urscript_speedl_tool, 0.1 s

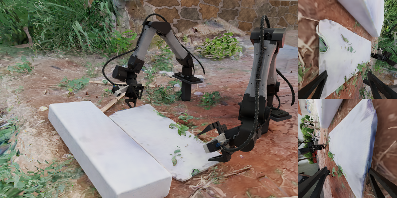R -65 456 1250, 20 58 -79, -36 79 49, 93. L 206 471 837, -73 56 40, -36 -81 46, 93. Camera 550, 0 33 94, 100 0 0

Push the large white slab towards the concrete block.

speedl(in_tool([0.018, 0.010, 0.005, 0.00, -0.07, -0.02]), a=5) # right
rq_move(0) # right
speedl(in_tool([0.000, 0.000, 0.000, 0.04, -0.03, -0.04]), a=5) # left
rq_move(0) # left
